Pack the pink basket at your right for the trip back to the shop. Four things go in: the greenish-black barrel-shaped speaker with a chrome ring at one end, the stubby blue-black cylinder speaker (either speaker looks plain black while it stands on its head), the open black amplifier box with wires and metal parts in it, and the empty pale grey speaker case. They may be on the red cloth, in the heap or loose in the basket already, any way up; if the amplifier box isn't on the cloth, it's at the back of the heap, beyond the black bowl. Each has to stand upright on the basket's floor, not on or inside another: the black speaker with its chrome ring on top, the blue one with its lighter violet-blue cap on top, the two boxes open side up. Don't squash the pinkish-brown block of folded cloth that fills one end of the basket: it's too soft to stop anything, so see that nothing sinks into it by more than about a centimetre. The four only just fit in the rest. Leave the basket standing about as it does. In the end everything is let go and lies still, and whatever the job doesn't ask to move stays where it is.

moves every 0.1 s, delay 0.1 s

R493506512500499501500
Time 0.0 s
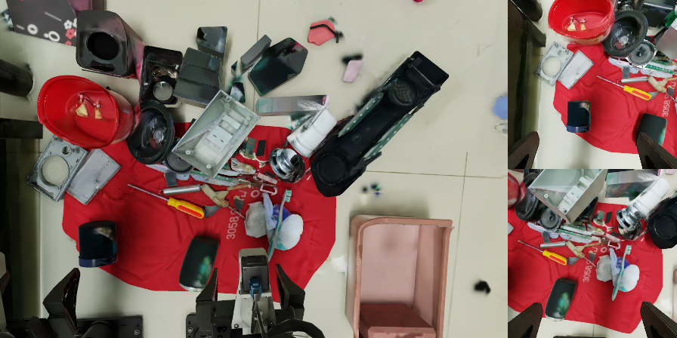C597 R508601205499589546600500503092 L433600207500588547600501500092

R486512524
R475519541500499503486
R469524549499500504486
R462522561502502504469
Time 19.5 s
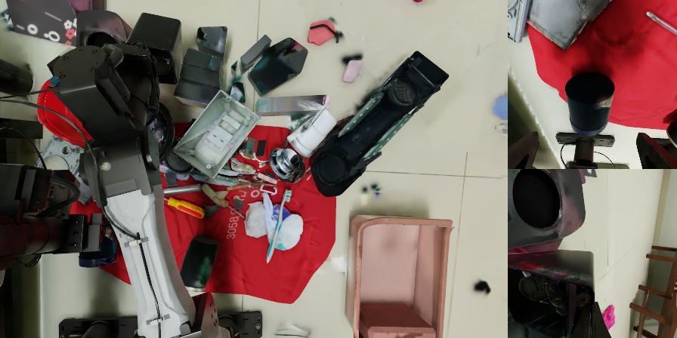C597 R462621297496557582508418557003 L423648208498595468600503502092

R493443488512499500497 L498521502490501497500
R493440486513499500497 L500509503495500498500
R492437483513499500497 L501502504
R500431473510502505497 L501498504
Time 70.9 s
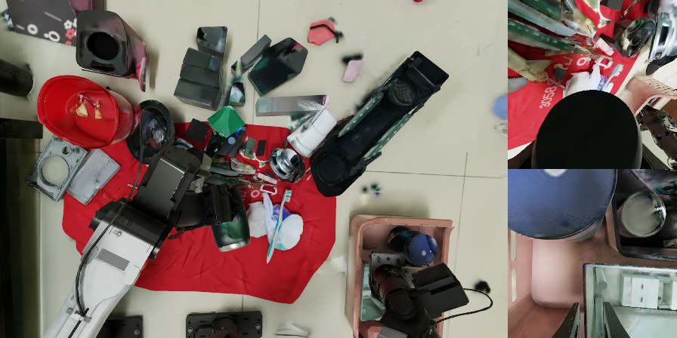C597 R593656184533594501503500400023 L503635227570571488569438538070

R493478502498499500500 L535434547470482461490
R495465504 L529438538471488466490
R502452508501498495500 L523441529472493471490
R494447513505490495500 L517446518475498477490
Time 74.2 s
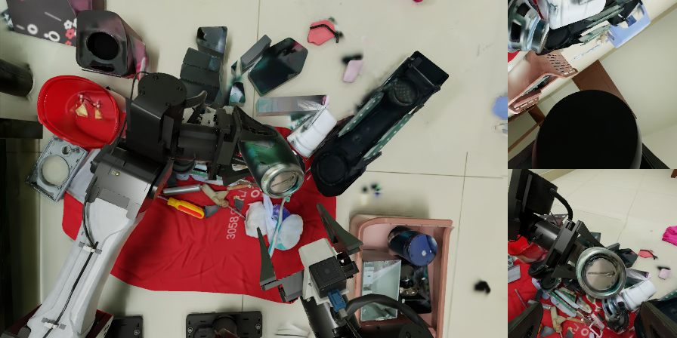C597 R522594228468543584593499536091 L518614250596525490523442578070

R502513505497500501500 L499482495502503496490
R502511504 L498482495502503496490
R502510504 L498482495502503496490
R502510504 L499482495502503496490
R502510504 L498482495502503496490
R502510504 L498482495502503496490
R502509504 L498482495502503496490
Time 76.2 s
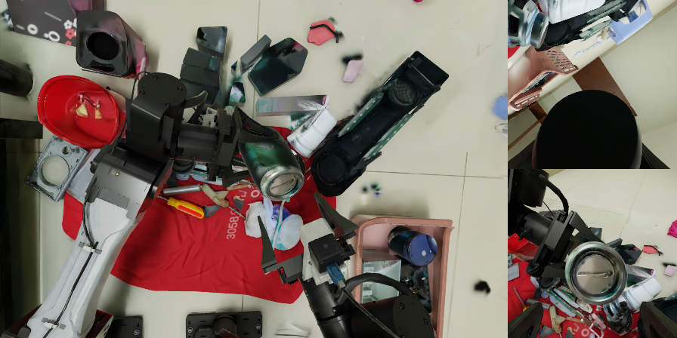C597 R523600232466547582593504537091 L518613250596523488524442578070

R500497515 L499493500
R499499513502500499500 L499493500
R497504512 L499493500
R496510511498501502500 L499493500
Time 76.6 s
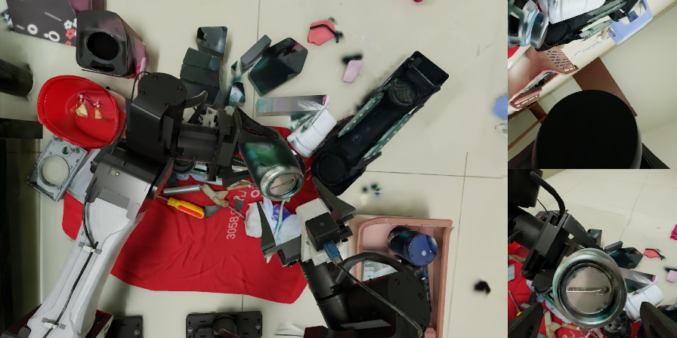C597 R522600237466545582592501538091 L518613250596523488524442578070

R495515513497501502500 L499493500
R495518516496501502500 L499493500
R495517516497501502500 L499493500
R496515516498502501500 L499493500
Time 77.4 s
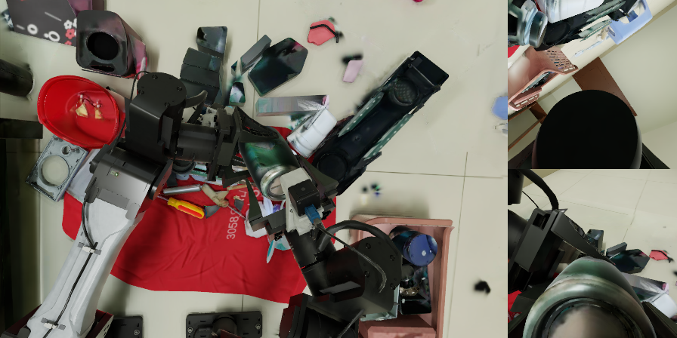C597 R519606244465547581593503538091 L518612250597523488524441577070

R503496500 L499496499
R503496500 L500496499
R503496500500501500461 L500496499
R502495500500501499461 L500496499
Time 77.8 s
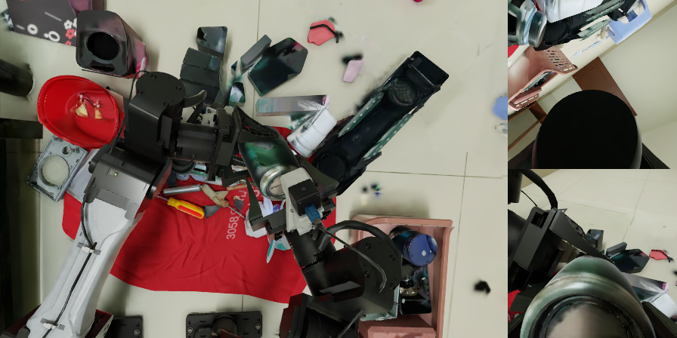C597 R519606244465547581592503538075 L518612250597523488523441578070

R503495500500501499478 L500497499
R503496500500501499477 L500497499
R503496500500501499477 L500497499
R503496500 L500497499
R503496500 L500497499
R503496500 L500497499
R503496500 L500497499
R503497500 L500497499
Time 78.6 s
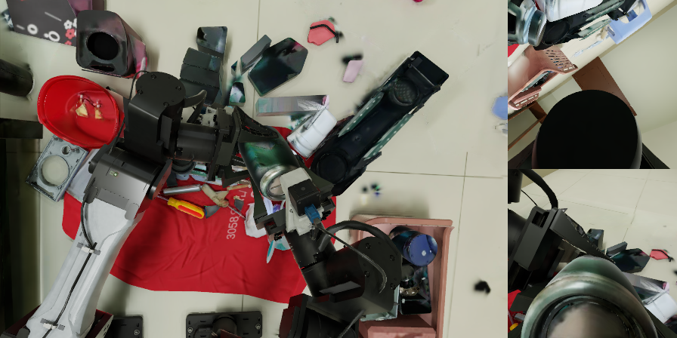C597 R519606244465547581593503538075 L518612250597523488524442578070

R503497501 L500497499
R502497501 L500498500
R502497501 L499498500
R502497501 L500498500
R502497501 L500498500
R502497501 L500498500
R502498501
R502498501
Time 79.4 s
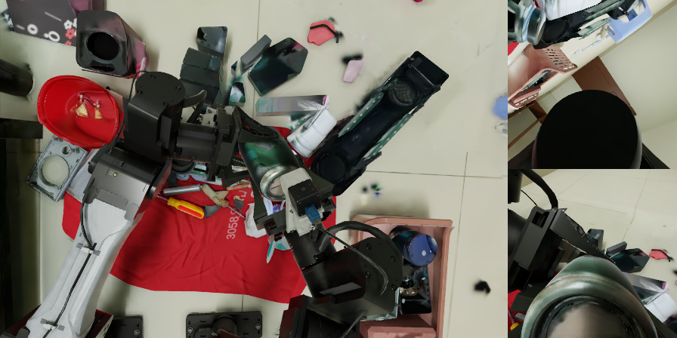C597 R519606244465547581593503538075 L518611250597522488523442578070

R501499501
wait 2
R501499501
R502499501
hold
R501498501501500500517
R500498501501500500517
R500499501501500500514
hold
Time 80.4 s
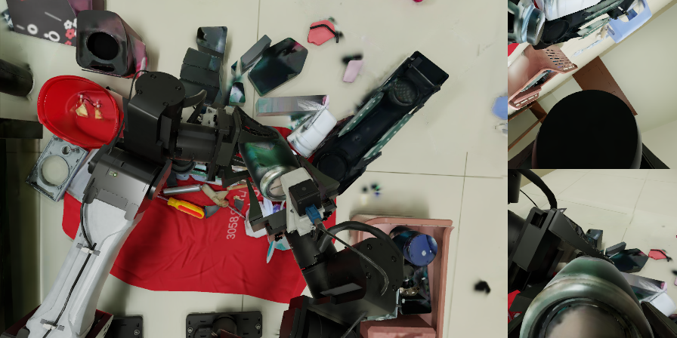C597 R519605244466547581593502537091 L518611250597522488524441577070

R500495500
R499491500
R500488499
R499490498
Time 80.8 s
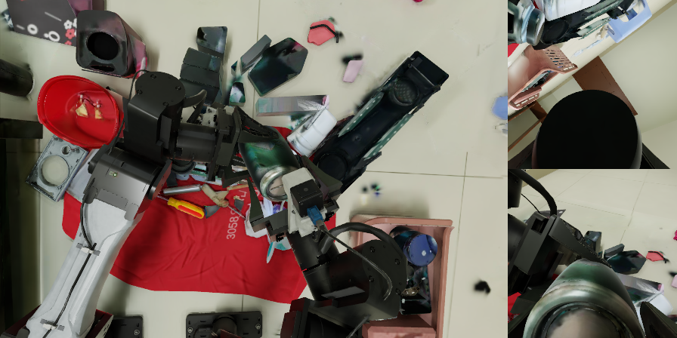C597 R519602244467547582593501537091 L518611250597522488524441577070

R500493498
R501494497
R501496498
R501497498
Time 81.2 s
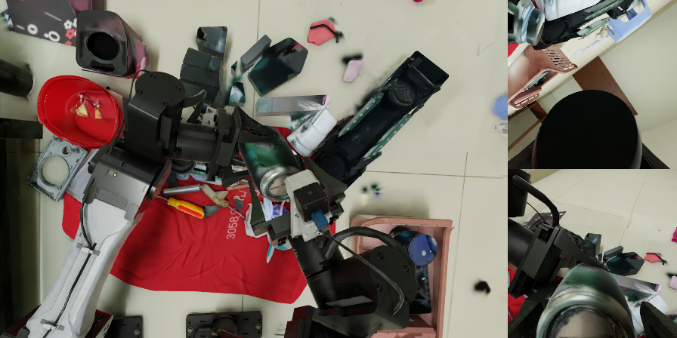C597 R520600244467547582593502536091 L518611250597522488524441577070

R499506499497499502500
R497515499495499503500
R497514499496499502500
R497510499498499501500
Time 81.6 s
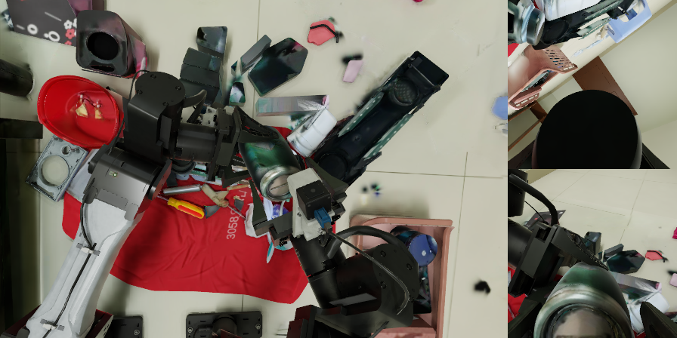C597 R520601244467549581593503536091 L518611250597522488524441577070

R497508498
R497508498
R497508497
R497508497
R497507498
R497507498
R497507498
R497507498
R497507498
R497507498
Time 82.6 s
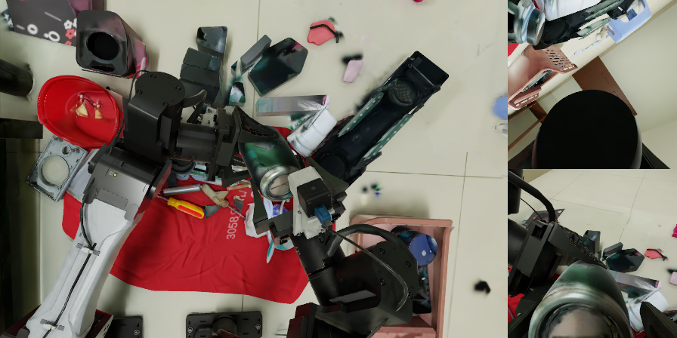C597 R520602244467549581593504536091 L518611250597523488523441577070

R498505498
R498502498
R498500499
R498500499
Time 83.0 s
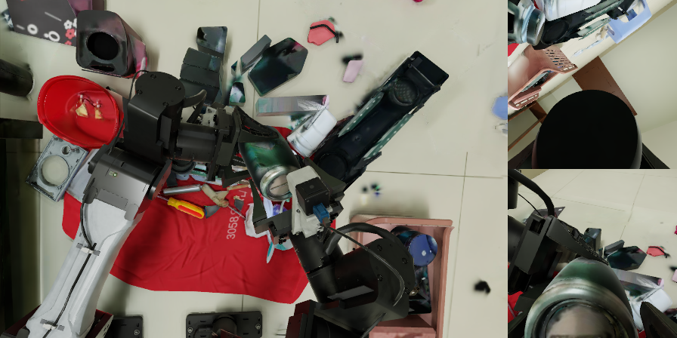C597 R520603244467550580593505536091 L518611250597523488523441577070

R498500499
R498500499
R498500499
R498499499
R497499499
R498498500
R498499500
R499498500
R499498499
R499498499
R497494499
R496490499
R496488499
R496485499
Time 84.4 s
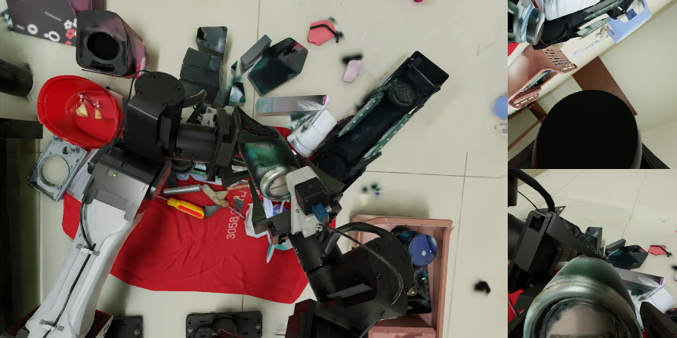C597 R520604243466551579593506536091 L518611250597523488523441577070

R497483500
R497484501
R497485501502499499460
R497485501502499499460
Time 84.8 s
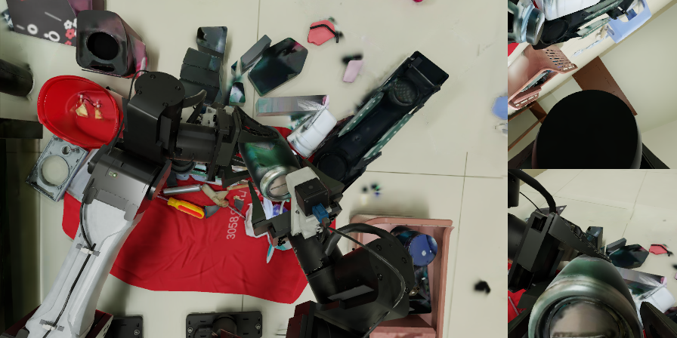C597 R519603243465551579593507536073 L518611250597523488523441577070

R499486501503500499479
R499488502503500499479
R499488502503500499479
R499488502
R499488502
R499488502
R499488502
R499489502
R500489501 L500502500
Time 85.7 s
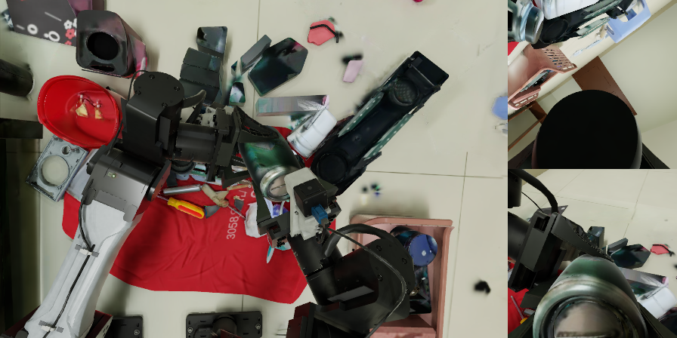C597 R519602243465551579593507537073 L517610250597522488523441577070

R500491501 L501503499
R501491501 L501504499
R501491501 L501504499
R501491501 L501504499
R501491501 L501504499
R501492501 L501504499
R501492501 L501505499
R501493500 L502505499
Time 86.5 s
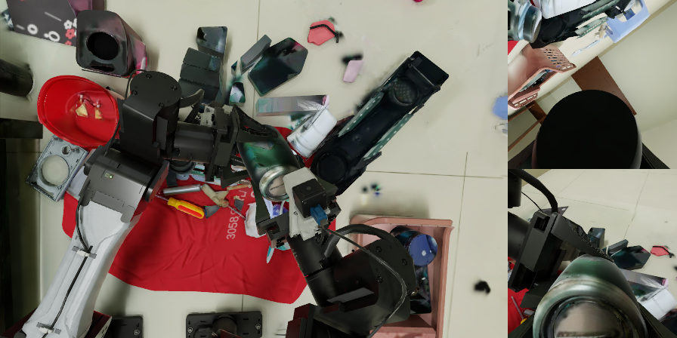C597 R518602243465551579593506537073 L517610250597522489523440577070

R501493500 L502506499
R501493500 L502506499
R501493500 L501506499
R501494500 L502506499
R501494500 L502506499
R501494500 L502506499
R501495500 L501506499
R501495500 L501506499
R501494500 L502506499
R501495500 L502507499
R501494500 L502506499
R501494500 L502506499
R501494500 L502506499499501500523
R501493500 L501505499499501500523
R501495500 L501507499499501501516
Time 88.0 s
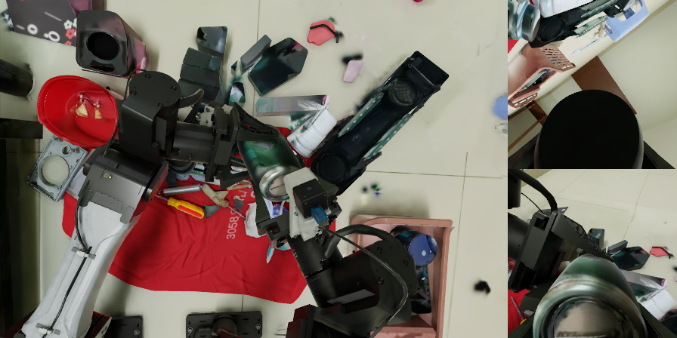C597 R519600243466550580593505536073 L517609250597521488523440576091

L502509500
R499502499 L487508504
R499502498 L473505508499498501500
R509498490498502498490 L456495508504497502500
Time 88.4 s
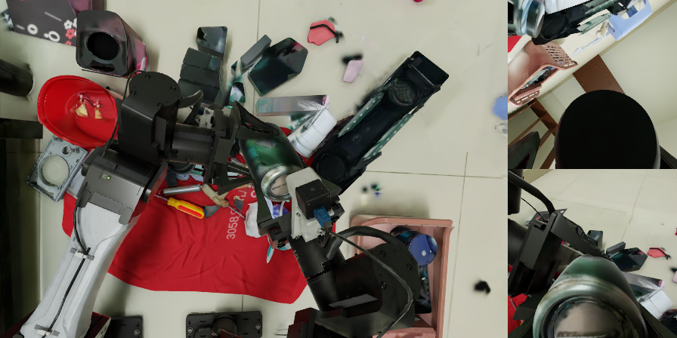C597 R518600243466550580593506536073 L515609249597522487524441577092

R519493482497505496490 L444489505508496504500
R534496470494509494490 L441495491520497512500
R544500463492512492490 L443502480532498519500
R554508455487514491490 L443505472543501526500
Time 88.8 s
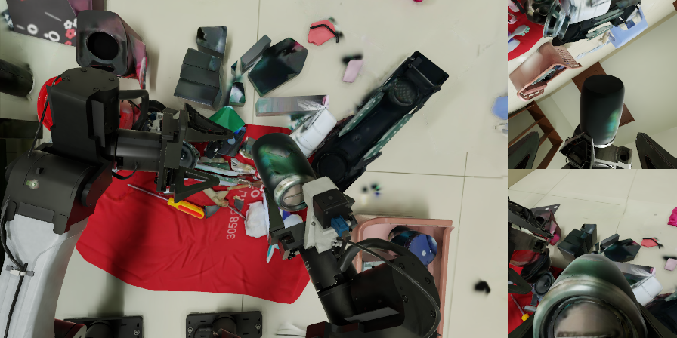C597 R528600237475557578596508526073 L495605244595532493526440576092

R561512451484515491490 L441511470546503533500
R566511448484514489490 L437517473544506539500
R569515448482514489490 L434523476541507543500
R568520446480513489490 L431527478537509547500
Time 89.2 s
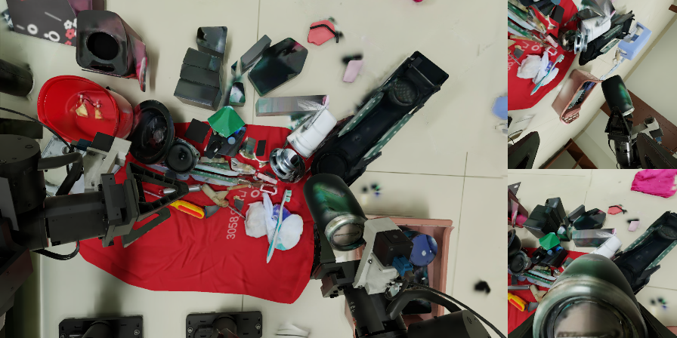C597 R552600217499573569600501501073 L475600227577562512554426540092

R567520444479512489490 L428527477533509549500
R565519444480510489490 L427524478529510551500
R563518445480509490490 L426521478526510552500
R555525453480506493490 L430520481521509551500
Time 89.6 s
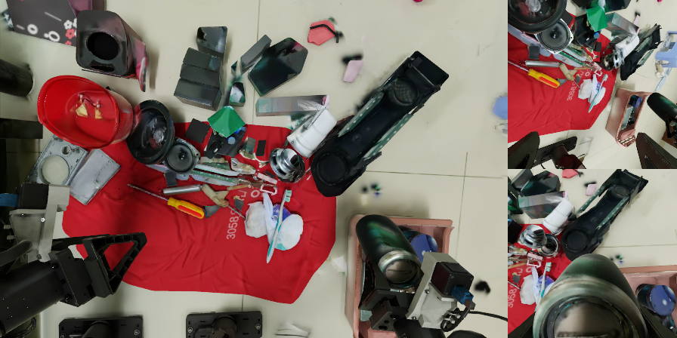C597 R573602202516582555599489487073 L458600216551581528581444514092

R549532460480504496490 L434519482517507549500
R539539472483501500490 L442518486512505544500
R532542480485499502490 L449516488508504540500
R519542488488497506490 L457509495507501533500
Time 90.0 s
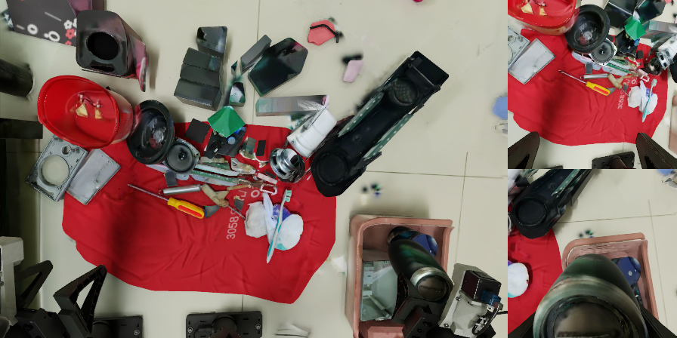C597 R588610194523589540597483483073 L442600207521588542597477500092

R510540494490497509490 L462502501506499527500
R503528496493497507490 L473504504503498520500
R499519495495497505490 L482508506499498515500
R496511495497497503490 L489512507497498511500
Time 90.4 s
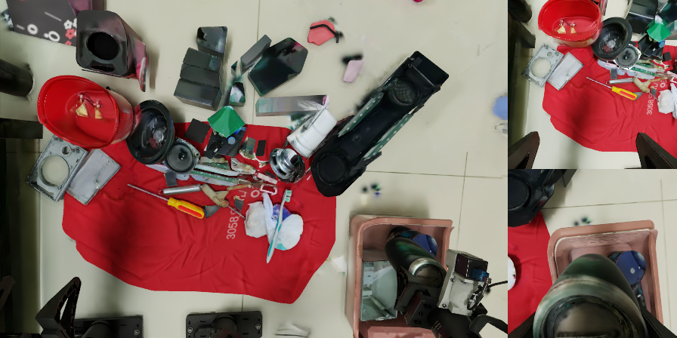C597 R592618193519592535598486484073 L435597205506586550600493499092

R496509495497498503490 L492513507496498509500
R496509495497498503490 L493513506495498508500
R496509495497498503490 L494513506495499507500
R496509495497498503490 L495513506495499507500
